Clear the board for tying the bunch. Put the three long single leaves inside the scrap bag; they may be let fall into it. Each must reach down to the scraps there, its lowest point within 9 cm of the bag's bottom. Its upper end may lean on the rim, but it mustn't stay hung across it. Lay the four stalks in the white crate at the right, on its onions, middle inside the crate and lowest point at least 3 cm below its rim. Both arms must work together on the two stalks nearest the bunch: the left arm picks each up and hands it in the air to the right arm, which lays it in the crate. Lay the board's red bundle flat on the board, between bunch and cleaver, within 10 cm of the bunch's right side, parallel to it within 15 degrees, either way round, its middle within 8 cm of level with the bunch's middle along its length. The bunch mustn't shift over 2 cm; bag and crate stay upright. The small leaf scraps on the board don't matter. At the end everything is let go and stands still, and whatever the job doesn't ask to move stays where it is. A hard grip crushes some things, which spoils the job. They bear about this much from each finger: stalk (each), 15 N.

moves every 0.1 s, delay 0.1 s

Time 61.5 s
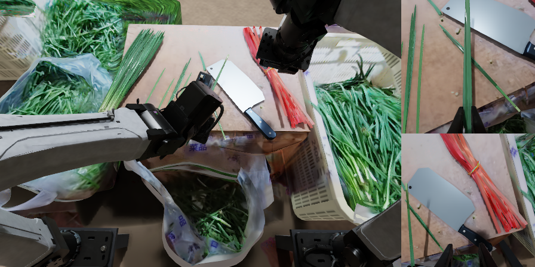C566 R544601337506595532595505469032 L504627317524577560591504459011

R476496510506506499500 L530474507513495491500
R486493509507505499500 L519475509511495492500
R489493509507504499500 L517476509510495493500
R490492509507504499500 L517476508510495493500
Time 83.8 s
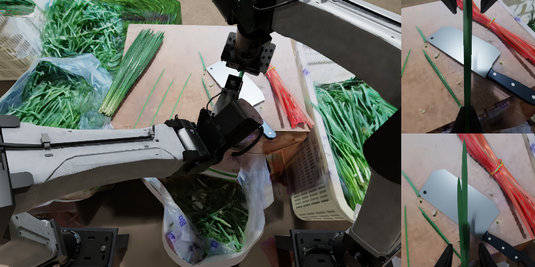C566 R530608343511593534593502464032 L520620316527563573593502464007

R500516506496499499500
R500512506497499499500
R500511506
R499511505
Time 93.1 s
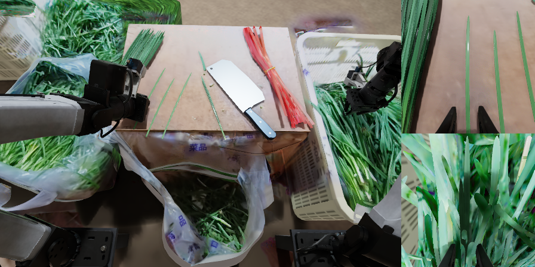C566 R629659338499600492600501498026 L461636335520578560594501467028

L501502501
R500490501501499500500
R499481501503499500500
R498467501505498501500
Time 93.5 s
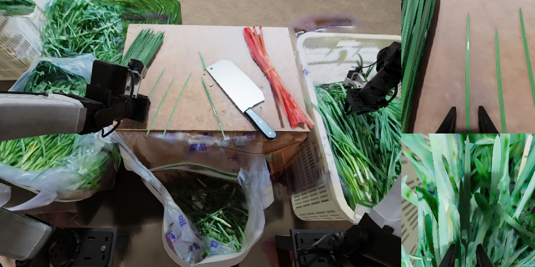C566 R629659338499600491600501498026 L461637336520578559594501467028

R498452502508497501500
R499451504508497500500
R500445506510497500500 L500506499498500500500
R498446504509497500500 L500511499497500501500
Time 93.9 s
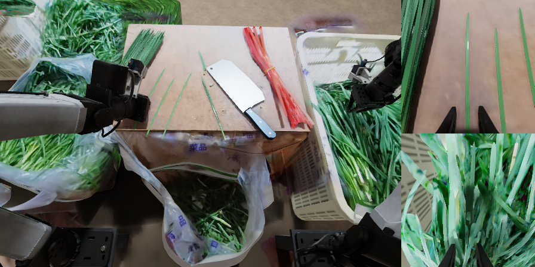C566 R628651338498600495600502501026 L461637336520578559594501467028

R497456500507498501500 L499512499497500501500
R493453499508498501500 L499507499
R489451499508497501500 L498506496
R490457499507498501500 L498506495
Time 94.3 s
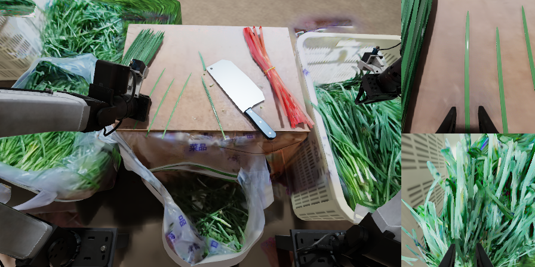C566 R627640338497600501600503503026 L462638337520579558594501466028

R485458500508497501500 L498506495
R480462500508497501500 L498507495
R471465499508497501500 L498506495497500501479
R465466501509497501500 L498506495497500501479
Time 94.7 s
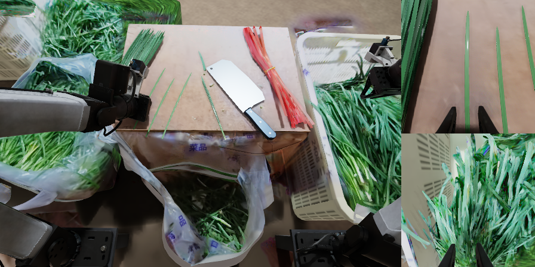C566 R624631337496600506600504504026 L461638337520578559594501467023

R462471502510497501500 L499506495497500501490
R463475504511498501500 L500506494497501501500
R465480505511499501500 L500506494
R465483507512500501500 L500506494
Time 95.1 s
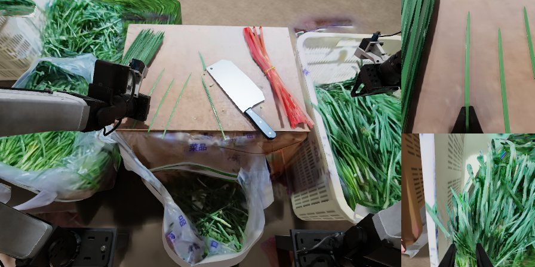C566 R612626335493599509599506510026 L461638337520578559594501467005

R465485508513500501500 L500503494498501500500
R464485509513500500500 L500500495
R465484510514500500500 L499489492
R465484511514500501500 L498478490
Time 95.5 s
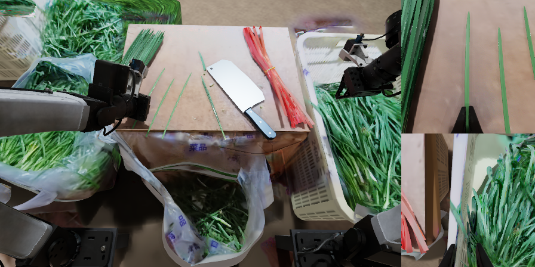C566 R600625334492599513599506513026 L461638337520579559594501467005

R468485510514501501500 L497464486
R471485511513501501500 L497450488
R475485511512501501500 L499444495505500499500
R473485511513501501500 L505441494507500498500
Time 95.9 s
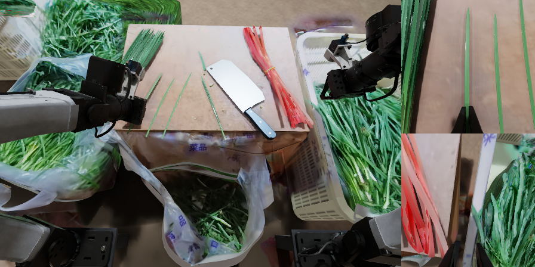C566 R590625334491598519599506515026 L459633331519583552594500466005

R469485509513501501500 L509444489507500498500
R477485509512501501500 L508457491506499499500
R476484510512501501500 L512461488507498498500
R475484511513501501500 L514464485507497499500
